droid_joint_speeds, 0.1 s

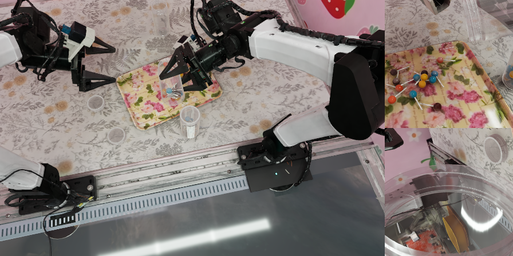R joints 26 76 48 -32 -62 51, 183 -48 185, -18 90 -40, -22 -43 -87, 54. L joints -10 95 61 -42 68 74, 275 97 172, -8 -93 -35, -100 8 1, 94. Camera -146 -33 710, 35 -8 -93, -20 -98 1

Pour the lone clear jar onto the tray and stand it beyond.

[-0.38, 0.95, -0.01, 0.09, -0.17, 0.75, 0.58, 0.00, 0.00, 0.00, 0.00, 0.00, 0.00, 0.00]
